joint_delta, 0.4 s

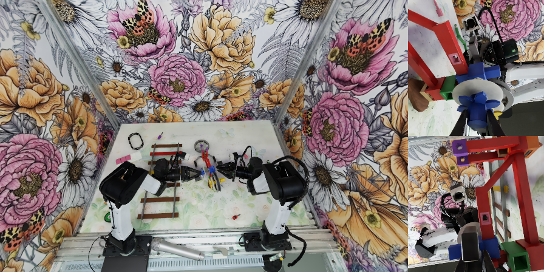R joints 7 108 26 72 -68 88, 312 -109 122, 26 96 -7, -12 -4 -99, 15. L joints -27 115 37 71 60 -68, 285 -7 121, 5 -100 -7, -27 -8 96, 20. Camera -98 -26 885, 63 -1 -77, -3 -100 0

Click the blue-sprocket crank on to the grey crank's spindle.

R509497499492483498485 L486506508517486491480
